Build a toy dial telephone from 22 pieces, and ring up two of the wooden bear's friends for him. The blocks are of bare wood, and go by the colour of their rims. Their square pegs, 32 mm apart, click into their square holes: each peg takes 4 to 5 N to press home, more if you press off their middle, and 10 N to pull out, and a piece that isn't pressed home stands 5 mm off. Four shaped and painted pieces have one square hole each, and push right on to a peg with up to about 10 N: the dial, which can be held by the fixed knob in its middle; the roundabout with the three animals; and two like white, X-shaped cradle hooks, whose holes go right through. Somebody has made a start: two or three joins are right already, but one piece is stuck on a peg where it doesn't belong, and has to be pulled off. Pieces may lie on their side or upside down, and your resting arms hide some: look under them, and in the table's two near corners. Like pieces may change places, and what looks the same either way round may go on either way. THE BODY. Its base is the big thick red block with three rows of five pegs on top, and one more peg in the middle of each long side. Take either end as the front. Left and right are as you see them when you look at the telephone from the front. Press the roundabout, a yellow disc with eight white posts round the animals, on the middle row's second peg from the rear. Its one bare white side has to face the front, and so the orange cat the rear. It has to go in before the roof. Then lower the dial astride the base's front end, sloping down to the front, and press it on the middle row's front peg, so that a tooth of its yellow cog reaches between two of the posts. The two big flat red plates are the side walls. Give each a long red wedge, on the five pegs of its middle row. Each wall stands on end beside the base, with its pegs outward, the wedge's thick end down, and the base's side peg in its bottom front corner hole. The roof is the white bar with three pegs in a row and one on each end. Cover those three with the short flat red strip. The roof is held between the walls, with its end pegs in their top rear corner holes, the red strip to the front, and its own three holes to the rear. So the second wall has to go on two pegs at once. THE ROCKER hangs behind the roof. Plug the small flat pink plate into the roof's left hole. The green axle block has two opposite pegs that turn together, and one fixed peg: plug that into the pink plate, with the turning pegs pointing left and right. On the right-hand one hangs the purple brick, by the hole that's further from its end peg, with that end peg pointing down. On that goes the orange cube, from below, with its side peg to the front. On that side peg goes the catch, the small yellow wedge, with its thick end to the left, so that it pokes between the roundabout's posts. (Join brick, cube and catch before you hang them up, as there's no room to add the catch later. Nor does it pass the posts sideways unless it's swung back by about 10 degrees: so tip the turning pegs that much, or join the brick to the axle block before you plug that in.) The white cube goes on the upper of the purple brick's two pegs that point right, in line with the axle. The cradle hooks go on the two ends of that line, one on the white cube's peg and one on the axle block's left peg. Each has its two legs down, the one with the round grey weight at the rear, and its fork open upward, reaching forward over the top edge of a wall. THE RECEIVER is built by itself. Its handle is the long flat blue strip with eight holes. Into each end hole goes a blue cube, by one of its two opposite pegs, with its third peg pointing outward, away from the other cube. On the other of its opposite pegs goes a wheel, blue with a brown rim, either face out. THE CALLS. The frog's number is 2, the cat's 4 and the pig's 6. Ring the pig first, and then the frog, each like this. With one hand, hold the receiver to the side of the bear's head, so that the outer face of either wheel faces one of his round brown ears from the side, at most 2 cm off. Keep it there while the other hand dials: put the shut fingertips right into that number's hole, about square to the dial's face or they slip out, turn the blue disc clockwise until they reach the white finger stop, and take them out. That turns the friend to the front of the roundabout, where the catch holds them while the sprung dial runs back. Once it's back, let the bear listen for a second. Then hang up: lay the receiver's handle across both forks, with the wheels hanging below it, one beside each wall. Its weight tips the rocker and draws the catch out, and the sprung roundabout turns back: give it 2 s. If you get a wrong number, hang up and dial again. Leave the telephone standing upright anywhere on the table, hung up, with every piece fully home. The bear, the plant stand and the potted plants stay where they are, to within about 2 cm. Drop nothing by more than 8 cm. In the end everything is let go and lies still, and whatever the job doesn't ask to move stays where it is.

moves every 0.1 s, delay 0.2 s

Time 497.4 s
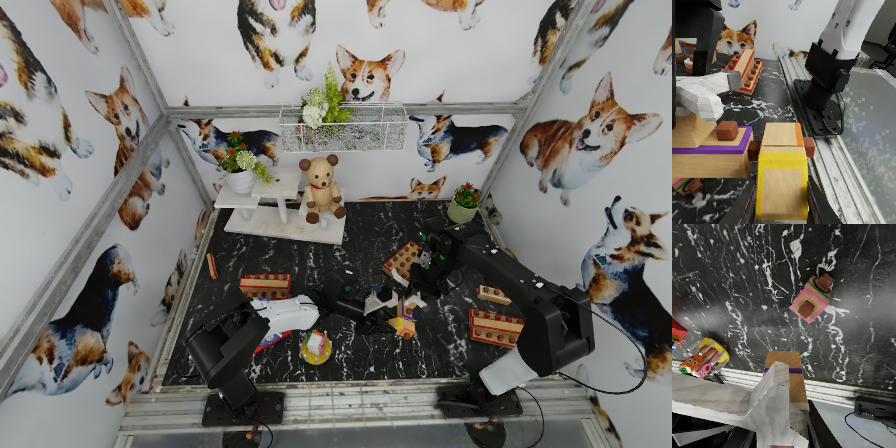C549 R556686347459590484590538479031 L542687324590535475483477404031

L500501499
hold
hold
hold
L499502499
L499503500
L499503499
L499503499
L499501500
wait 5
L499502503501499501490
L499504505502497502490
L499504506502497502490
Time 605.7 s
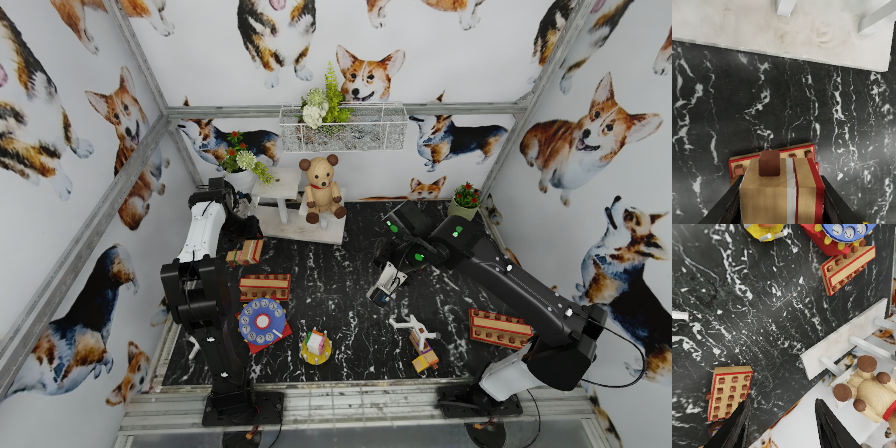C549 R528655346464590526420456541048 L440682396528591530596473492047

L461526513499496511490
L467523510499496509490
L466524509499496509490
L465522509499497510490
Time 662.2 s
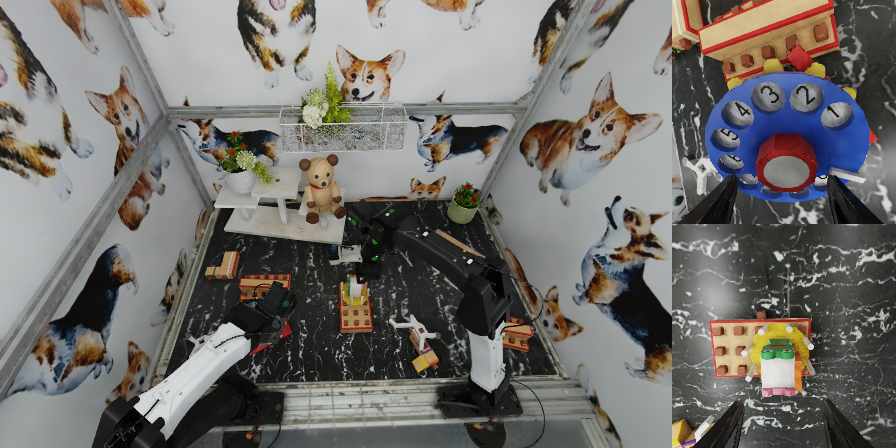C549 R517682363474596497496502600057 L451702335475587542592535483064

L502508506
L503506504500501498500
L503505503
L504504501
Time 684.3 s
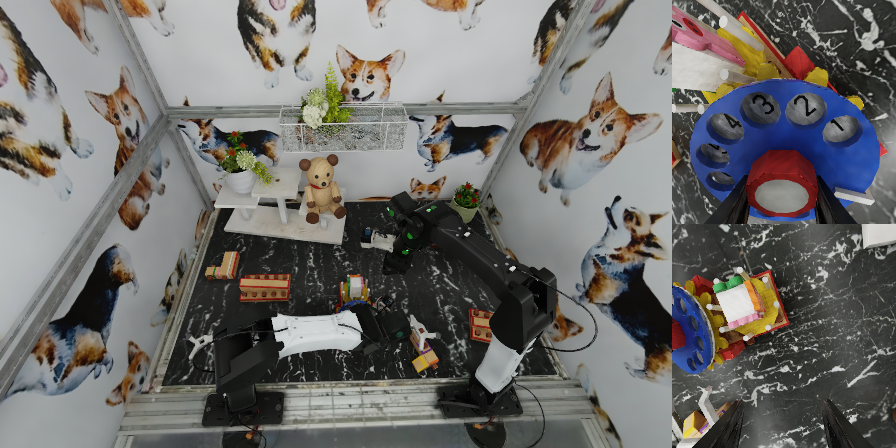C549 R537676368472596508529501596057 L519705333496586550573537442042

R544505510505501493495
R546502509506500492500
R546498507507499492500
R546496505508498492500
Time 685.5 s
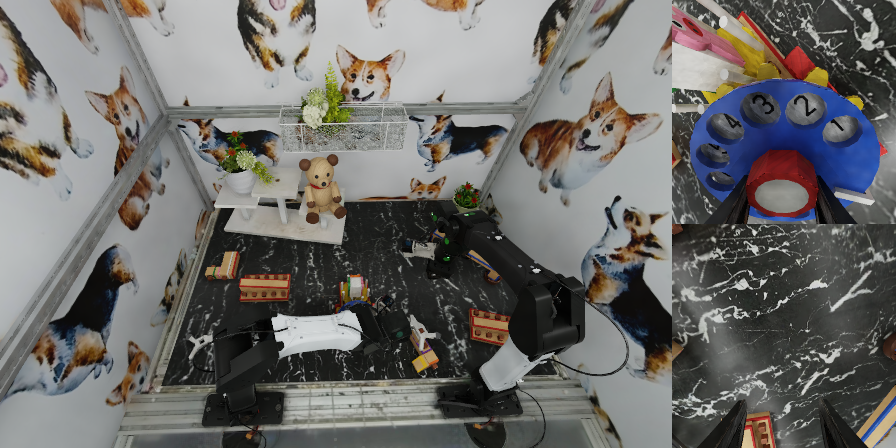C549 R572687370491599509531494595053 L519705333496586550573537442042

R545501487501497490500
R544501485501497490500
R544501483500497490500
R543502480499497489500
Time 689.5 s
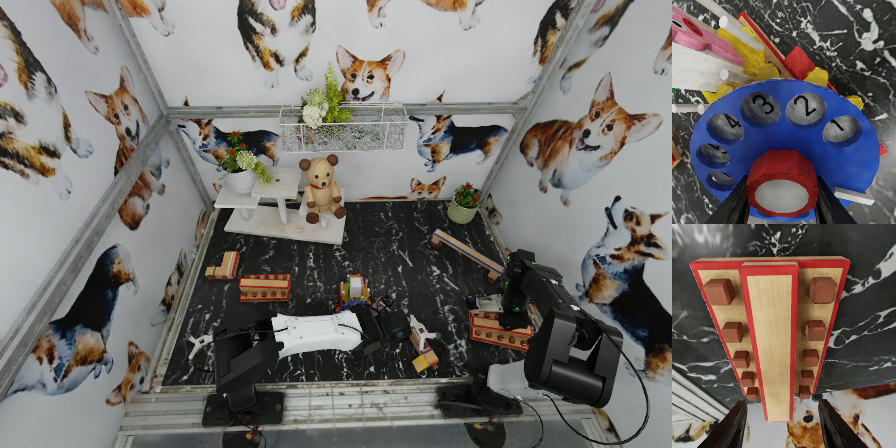C549 R624707337523597492524503597053 L519705333496586550572537442042

R500498496
R499498496
R499498497
R499499497
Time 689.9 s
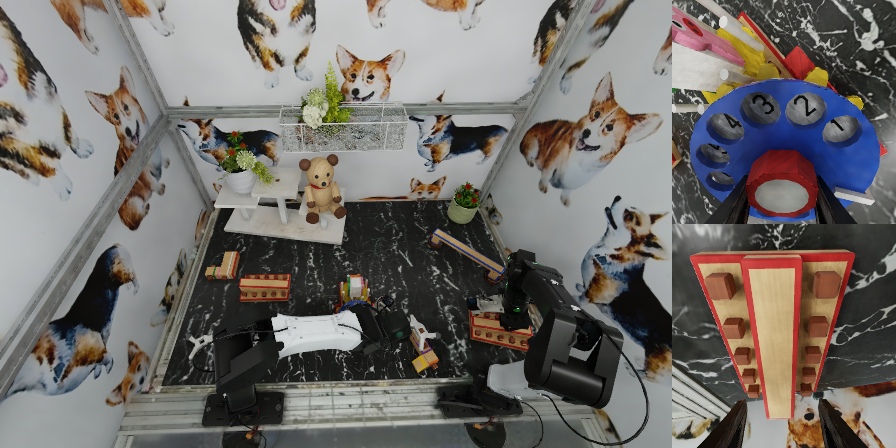C549 R625707337524597491524503597053 L519705333496586550572537442042

R499499497
R499499497
R499499497
R499499497
R499499497
R499499498
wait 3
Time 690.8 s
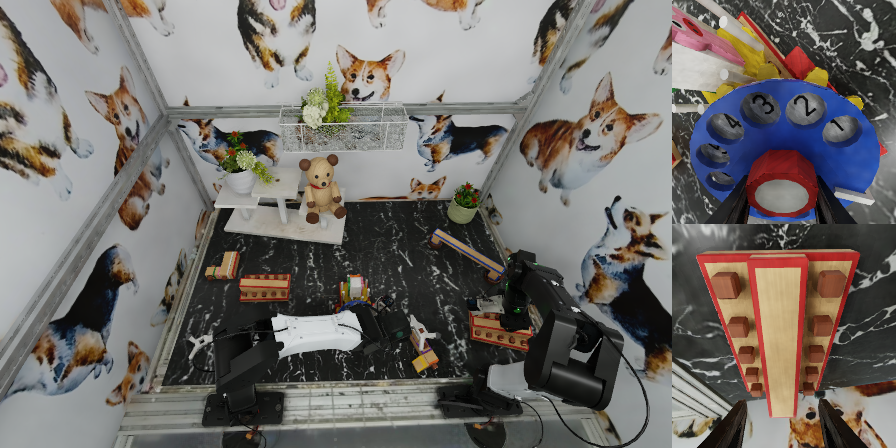C549 R624706336524597491524503597053 L519705333496586550572537442042

R502506500
R504512501
R506517501
R507518503
R507515504
R507512505
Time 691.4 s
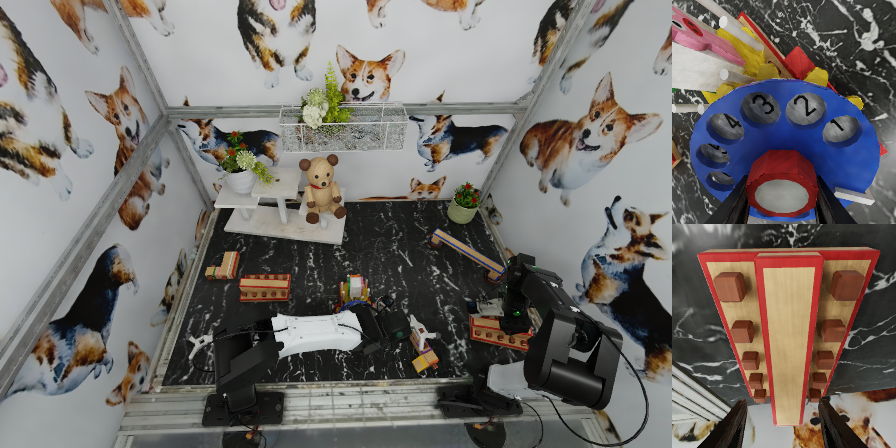C549 R625709335523597489524505597053 L519705333496586550572537442042

R506511506
R505512505
R505512504
R505511503
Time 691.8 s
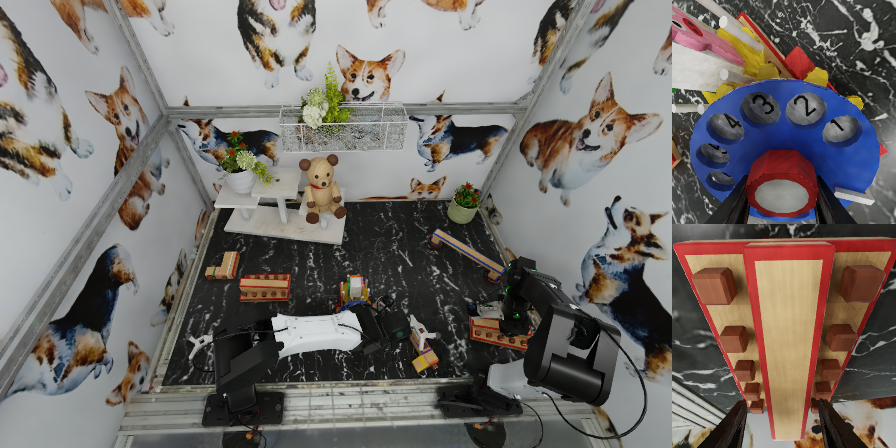C549 R626712335524597490524504597053 L519705333496586550572537442042

R505509503
R503508502
R503507503
R502505503
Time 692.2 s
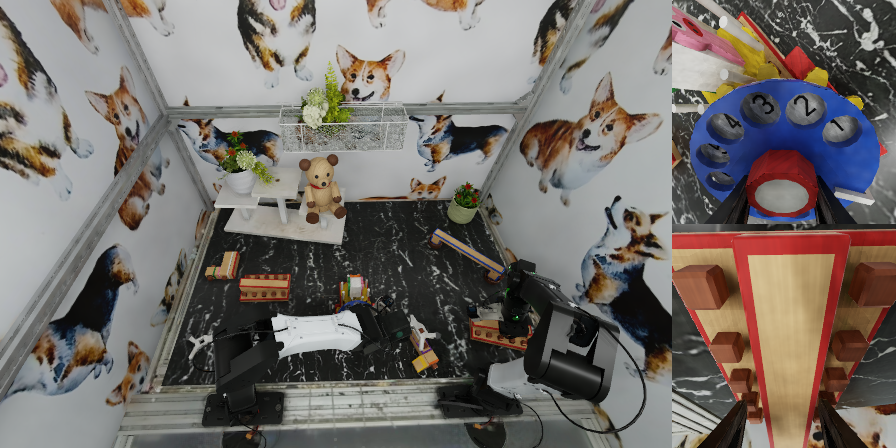C549 R627715334524597490524504597053 L519705333496586550572537442042

R502504503
R502504503
R502504502
R501504502
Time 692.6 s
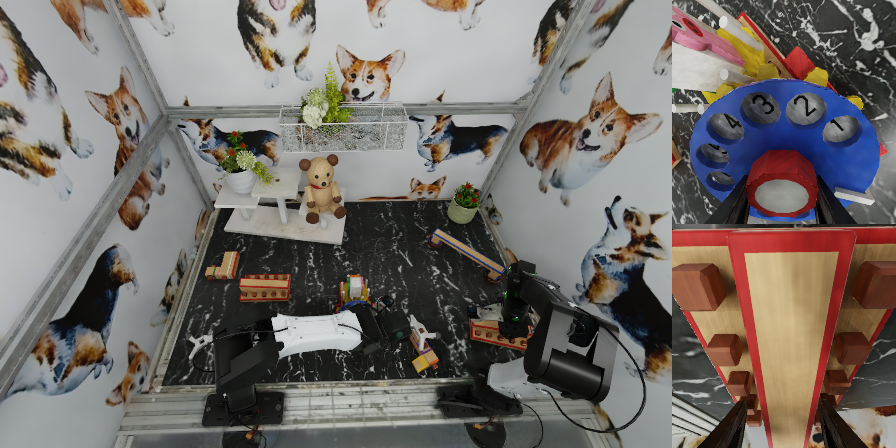C549 R627715335524597491524504597053 L519705333496586550572537442042

R501504502500500500460
R501504502500500500460
R501503502500500500467
R501504501499500501470
R501504501499500501470
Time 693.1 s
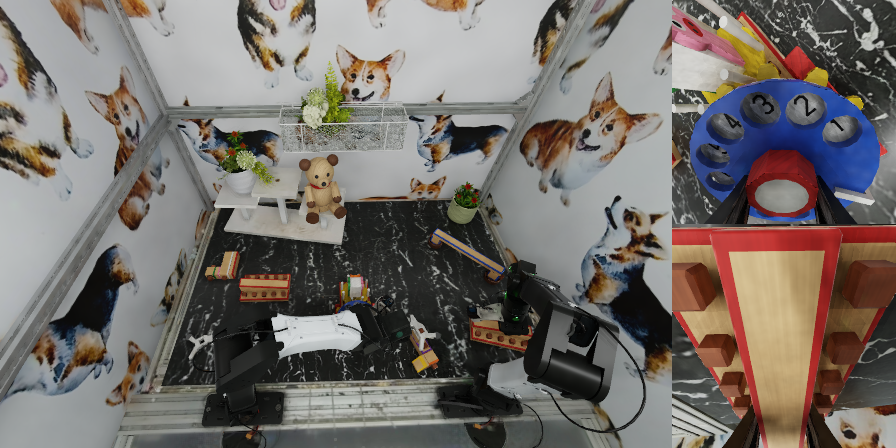C549 R627715335524597491524503597031 L519705333496586550572537442042

R501504501499500501470
R501504501
R501504501
R501503501
R501503501
R500504501
R501504501
R501503501
R501503501
R501497502
R501490502
R501476502
R501463502
R492452514504499505490
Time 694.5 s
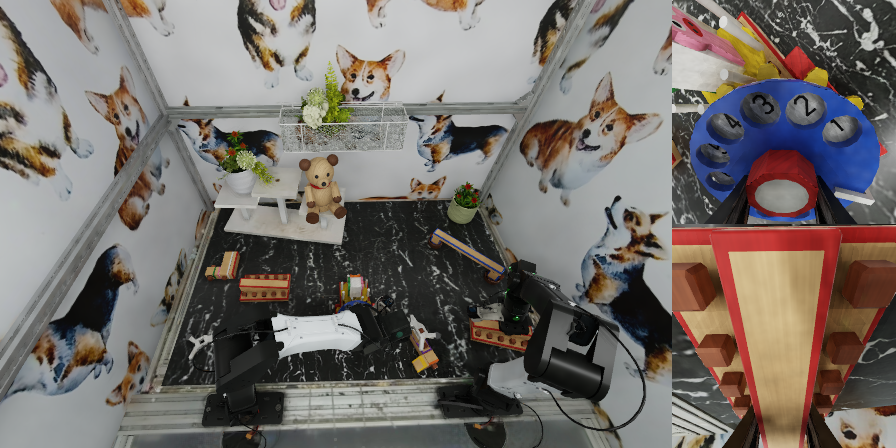C549 R627715334524597489524505597031 L519705333496586550572537442042

R482446523508498509490
R470456527510497515490
R461468528510496519490
R462480521508497518490
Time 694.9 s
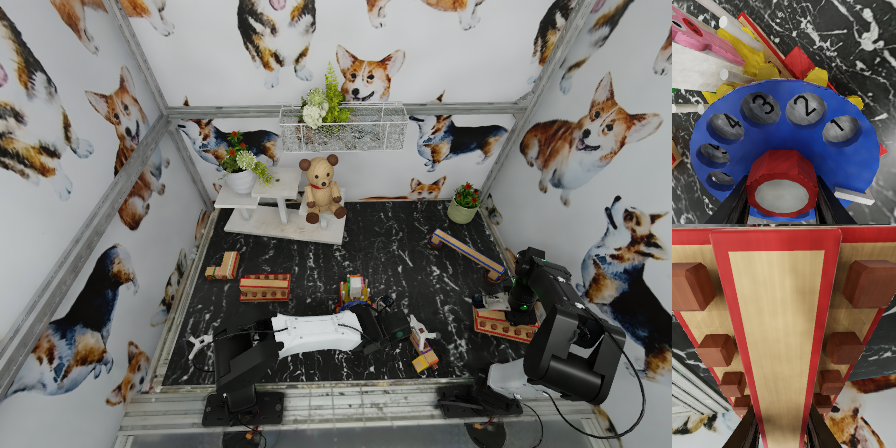C549 R627703339520598492522503597031 L519705333496586550572537442042

R460487523507498519490
R458491527508498521490
R463493526508499518490
R461492528509499520490
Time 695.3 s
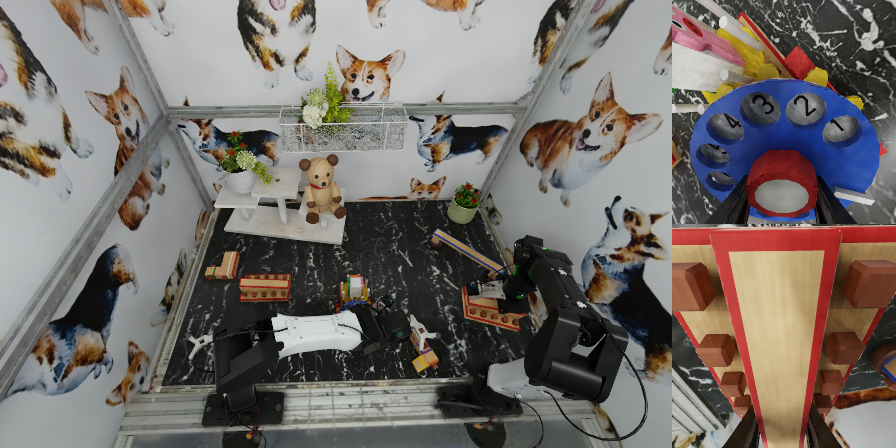C549 R617697345504600499517500599031 L519705333496586550572537442042

R458491530510498521490
R463491529509499519490
R459491530510498521490
R456489531510498522490
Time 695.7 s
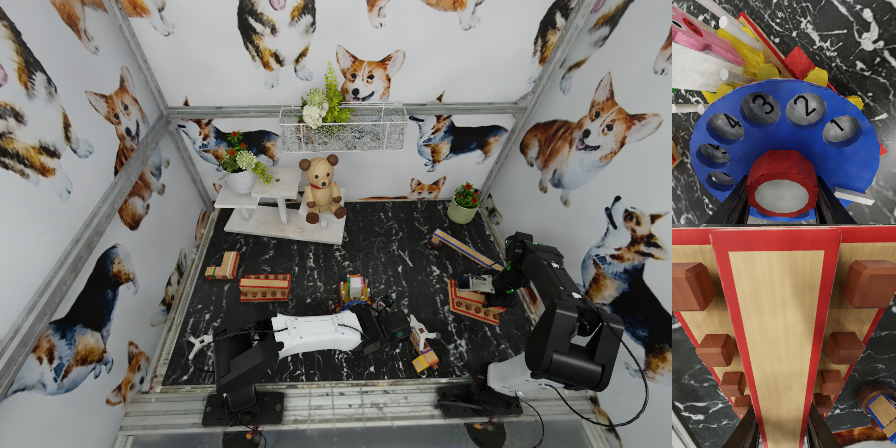C549 R609698349490599502515500599031 L519705333496586550572537442042

R461488529510499520490
R457487529509499522490
R454486529509499524490
R459486526509498521490
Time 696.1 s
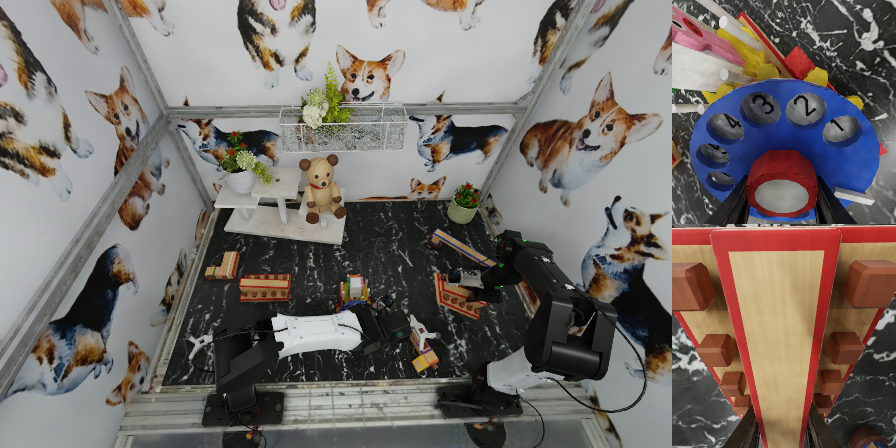C549 R598698354471596505511499599031 L519705333496586550572537442042

R455485525508498523490
R452483525508498526490
R459484521507498522490
R456483520506498525490
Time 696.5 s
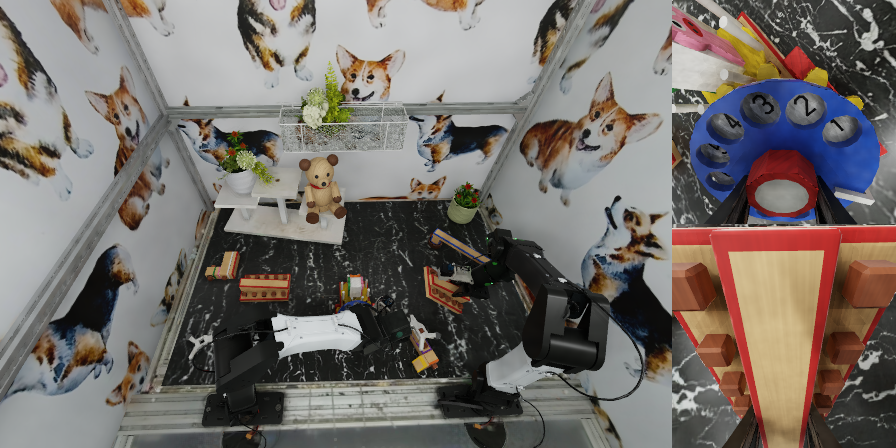C549 R589698358458590507509497600031 L519705333497586550572537442042

R452481519505497527490
R445481517504496531490
R442480515503495533490
R444478513503495534490
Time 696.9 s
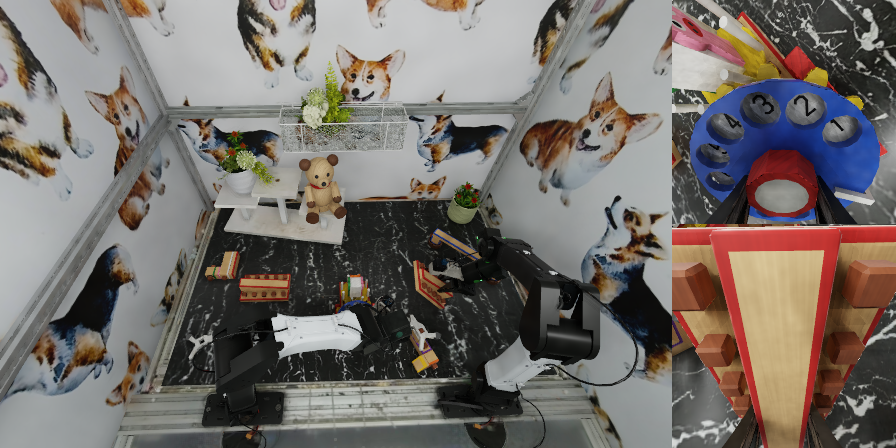C549 R578697362440580507506496600031 L519705333497586550572537442042

R446479510501495535490
R448484506499495535490
R450487503498494536490
R455493501498495533490
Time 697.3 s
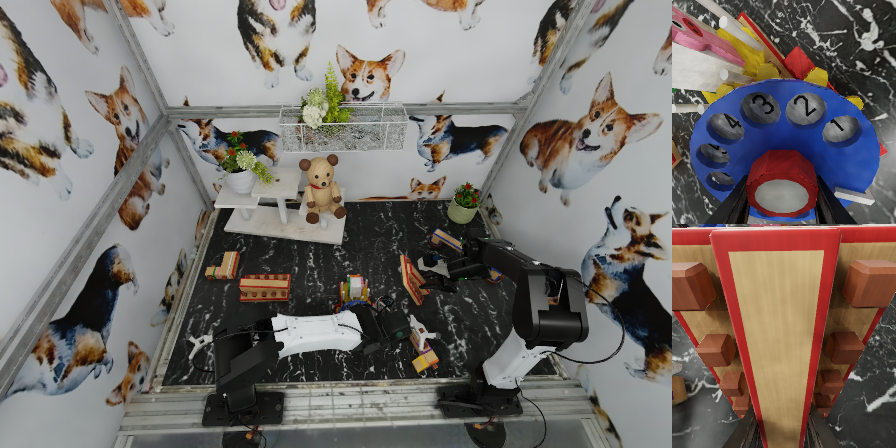C549 R565697365422563503501497600031 L519705333497586550572537442042

R462496500499496530490
R469495500500497526490
R475492502501497522490
R478489504502498518490
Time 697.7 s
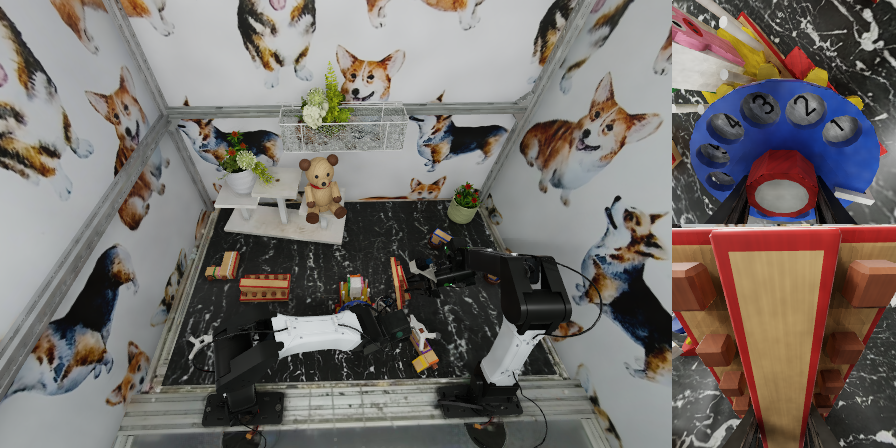C549 R554701363410544496496501600031 L519705333497586550572537442042

R480488503502498515490
R482487501501498513490
R484487501500498512490
R485488501500499511490
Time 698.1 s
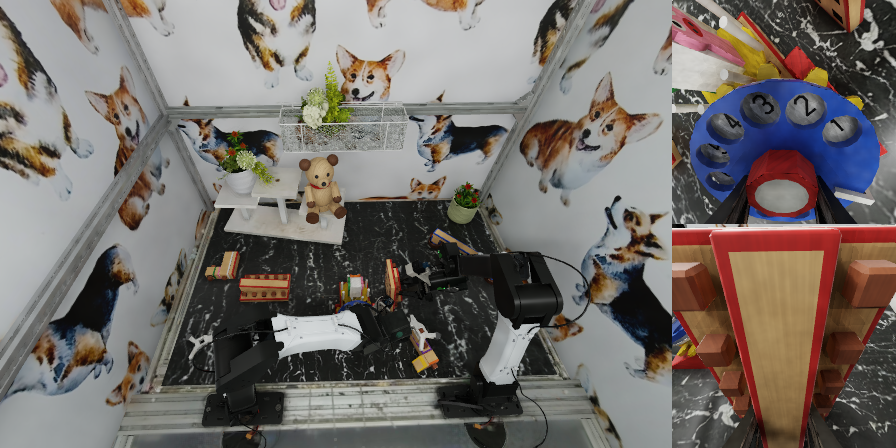C549 R550704363407536495495500600031 L519705333497586550572537442042

R484489500499499510490
R486488500499498510490
R487488500500498508490
R488488500500498508490
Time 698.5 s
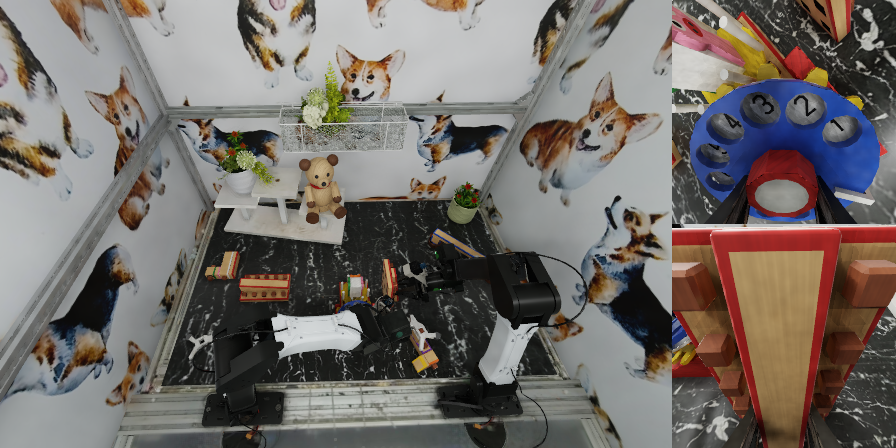C549 R548704364406533496495499600031 L519705333497586550572537442042

R490489499500498508490
R491488499500498507490
R492488498499498507490
R493488497499497507490
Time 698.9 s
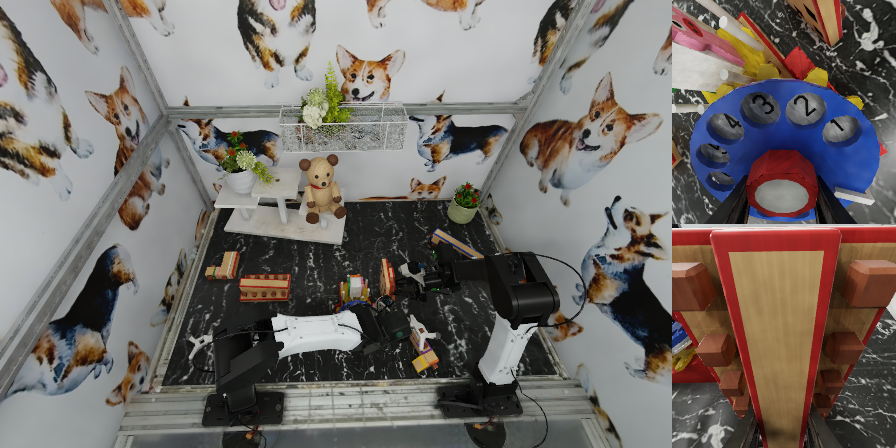C549 R546704364405532496496499600031 L519705333497586550572537442042

R493488497499497506490
R493488497500497506490
R493488498500497506490
R493488498500497506490
R493488498500497507490
R493488498500497507490
R493488498500497506490
R493488498500497506490
R493488498500497506490
R493488498500497506490
R493488498500497506490
R493488498500498506490
R495489500500498506490
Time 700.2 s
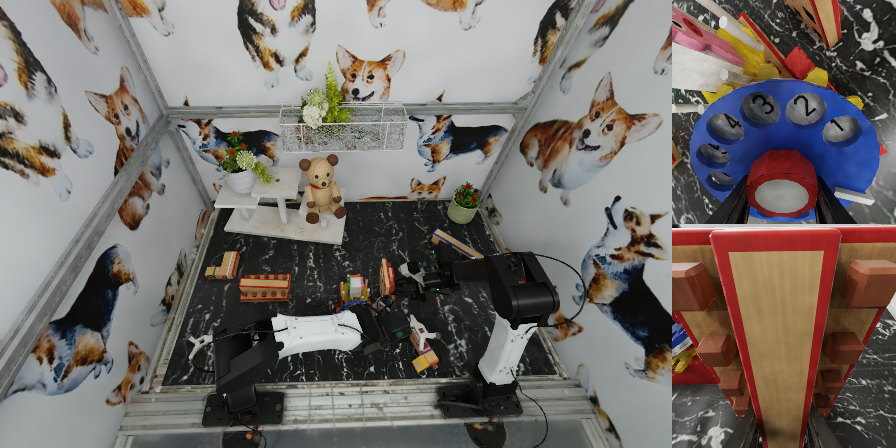C549 R546704364405531496495500600031 L519705333497586550572537442042

R497491502501499505490
R499493502501500504490
R499494503502500503490
R499494502
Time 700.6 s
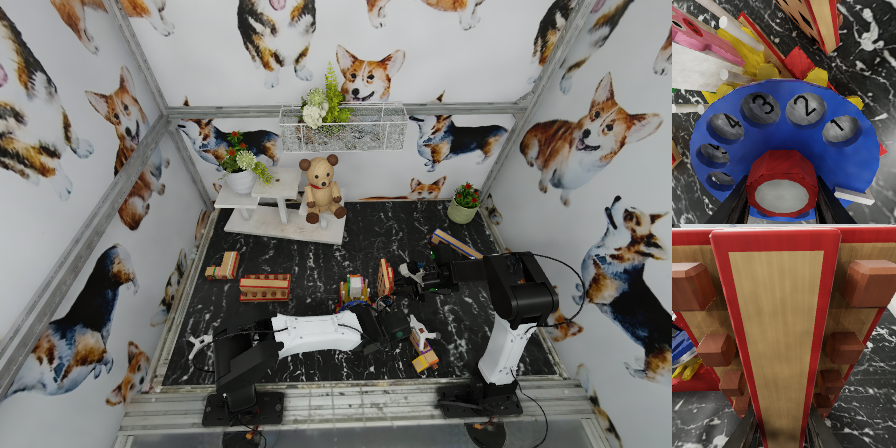C549 R545703363404528494494501600031 L519705333497586550572537442042

R499495502
R499495501
R499495501
R499495501
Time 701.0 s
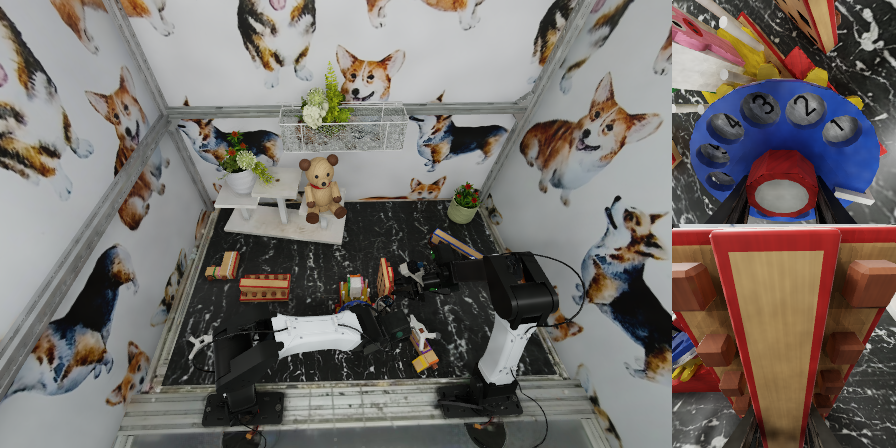C549 R545703363404528494494501600031 L519705333497586550572537442042

R498496501
R495499501
R491503500
R488506499501501502490
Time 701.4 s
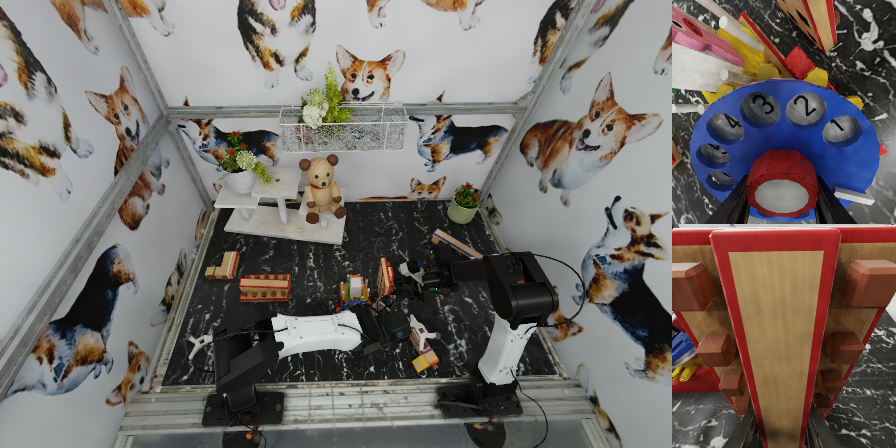C549 R545702364404528494494500600031 L519705333497586550572537442042

R488507499
R491505501501502502490
R496501505502502502490
R499501506502502501490
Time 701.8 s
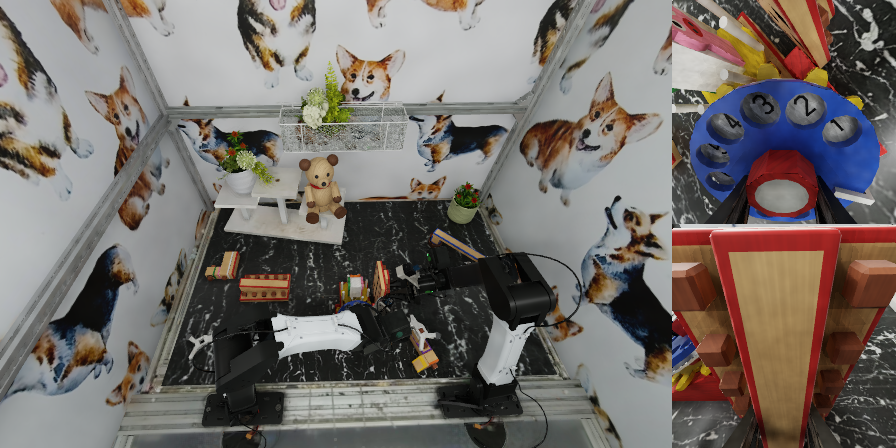C549 R541704362404527493493501600031 L519705333497586550572537442042

R499500505
R499500505
R499501505503501500490
R499500505503501500490
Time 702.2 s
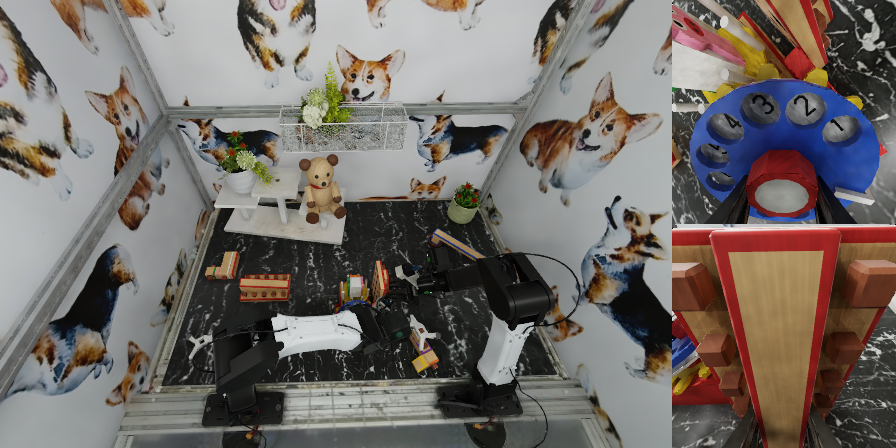C549 R541704362404526494494502600031 L519705333496586551573537442042

R499500505503501500490
R499501505503501500490
R499501505503501500490
R499501505503501500490
R499501505503501500490
R499501505503501500490
R499500504503501500490
R499500504503501500490
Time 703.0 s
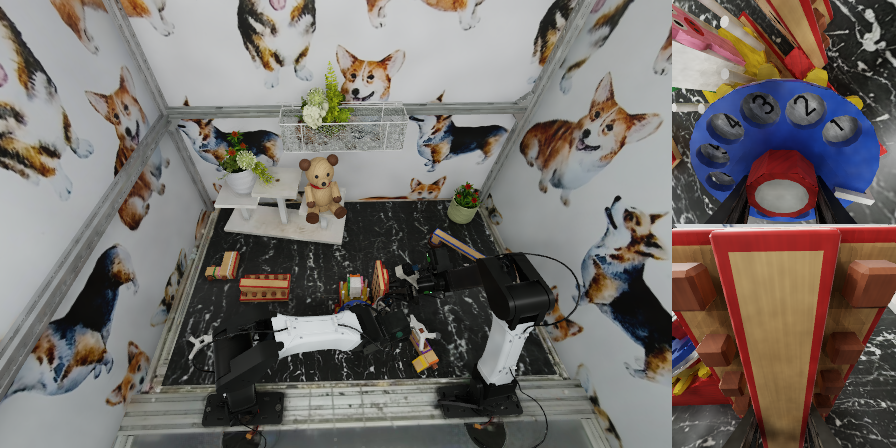C549 R541704362403525494494502600031 L519705333496586551573537442042

R499500503503501500490
R499501503503501499490 L502501500
R499501503503500499490 L502501499
R499500503503500499490 L502501499
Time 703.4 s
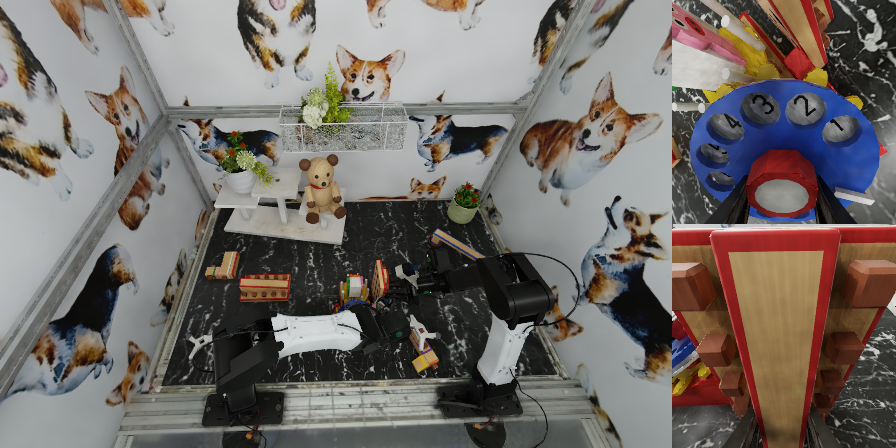C549 R541704362403525495495502600031 L519705333496586551573537443042

R499500503503500499490 L502501499
R499500503503500499490 L502501499
R499500503503500499490 L502501499
R499501503503500499490 L502501499
R499501503503500499490 L502501499
R499500503503500499490 L502501500
R499500503503500499490 L502501500
R499500503503500499490 L502501499
R499500503503500499490 L502501500
R499500503503500499490 L502501500
R499500503 L502501500
R500500503 L502501499
R499501503 L502501499
R500500503 L502501499
R500500503 L502501499
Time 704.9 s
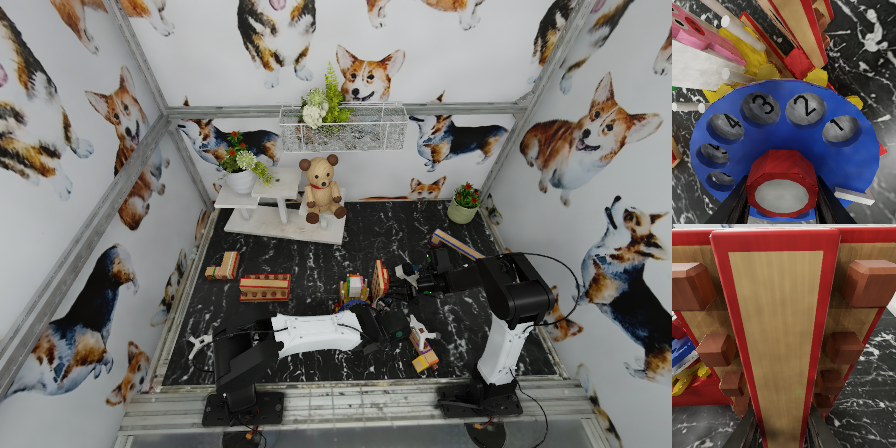C549 R541704362403525495495501600031 L519705333496586551573537443042

R500500503 L502501499
R500500503 L502501499
R500500503 L501501499
R500500503 L501501500
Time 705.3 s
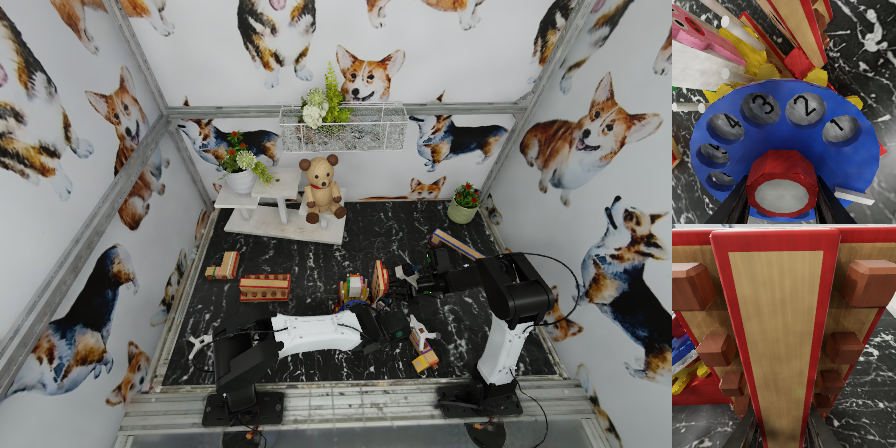C549 R541704362403525495495500600031 L519705333496586551573537443042

R500500502 L501501499
L502501499
L502501499
L501501499
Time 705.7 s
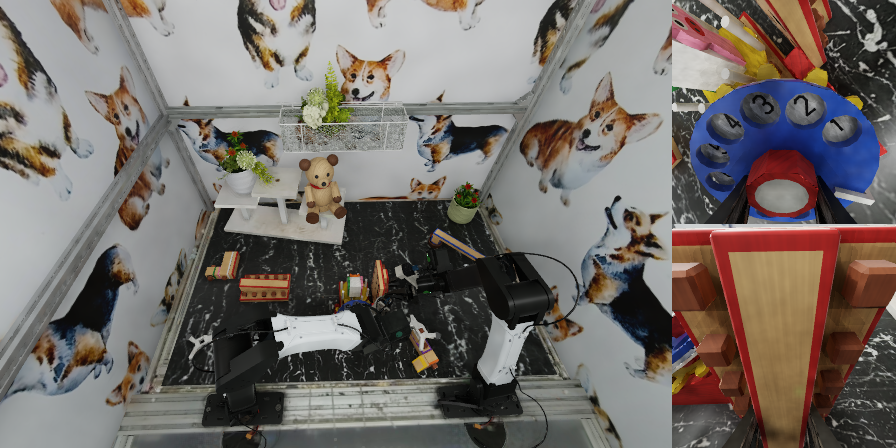C549 R540704363403526495495499600031 L519705333496586551573537442042

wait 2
R502500501
R503501503499502501490
R502501502
R502501502
R502501499
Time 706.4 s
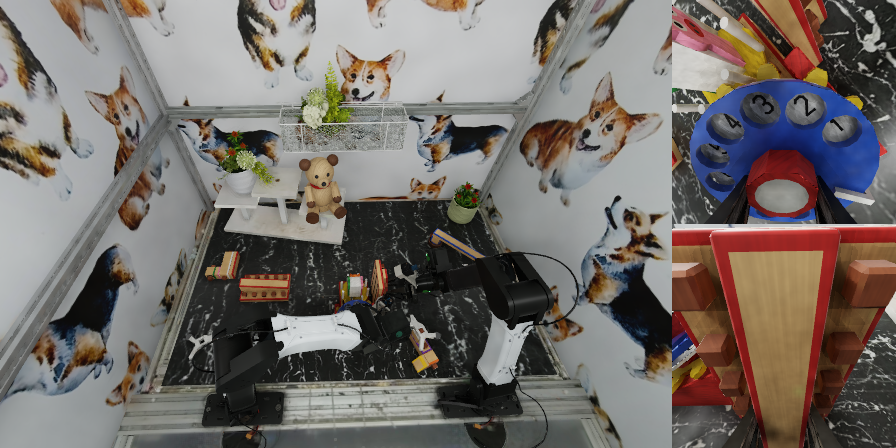C549 R540704364403526495495498600031 L519705333496586551573537442042

R502501497
R502502497
R502502496 L501502499
R502502496497500500490
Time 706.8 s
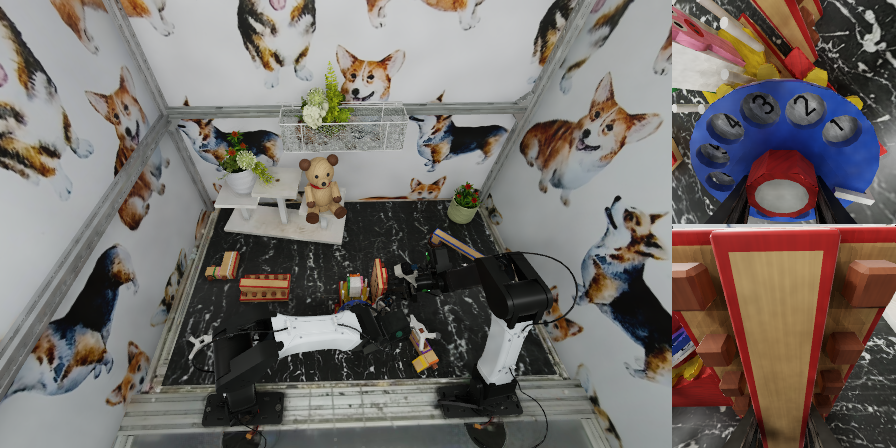C549 R540704364403525496495496600031 L519705333496586551573537442042

R502502495497500500490
R503502495497500500490
R502502496497500500490
R502502496497501500490
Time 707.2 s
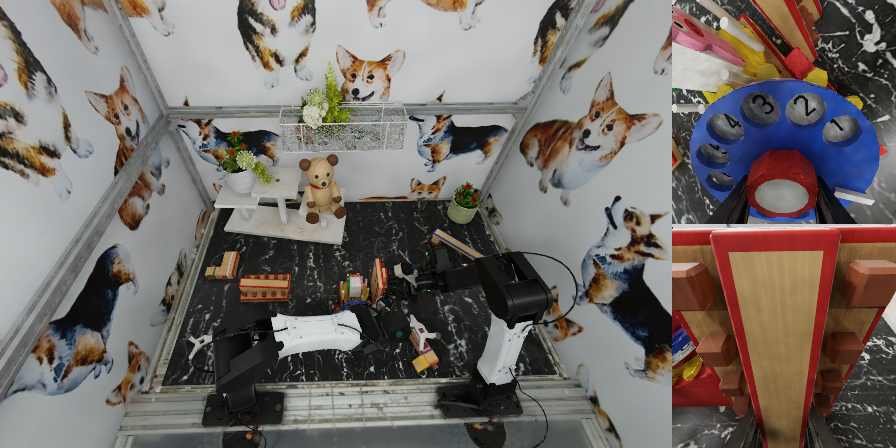C549 R540704364403526496495496600031 L519705333496586551573537442042

R502502496497500500490
R502502496497500500490
R502502496497500500490
R502502496497500500490 L501501499
R502502496497500500490
R502502496497500500490
R502502496497500500490
R502502496497501500490
R502502497497501500490
R502502497
R502502497
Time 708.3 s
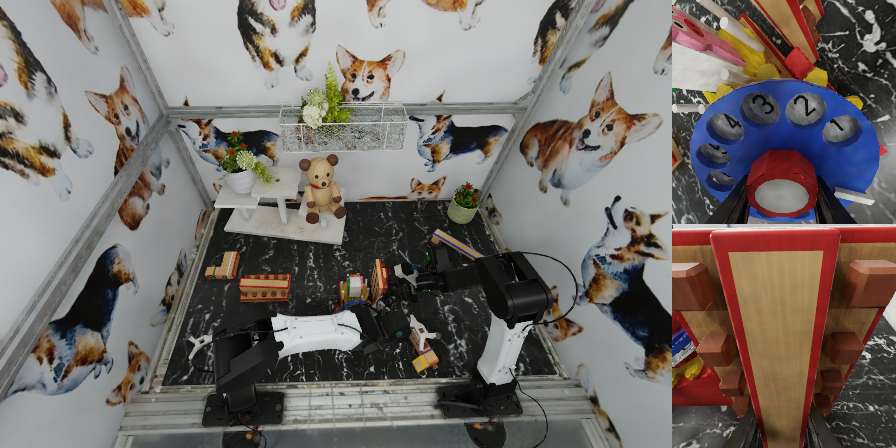C549 R540704364403525496495497600031 L519705333496586551573537442042

R502502497
R501501497
R502502497
R501501497
R501501497
R501501498
R501501498
R501501498
R501501498 L501502499
R500501497
R500501498
R500501498
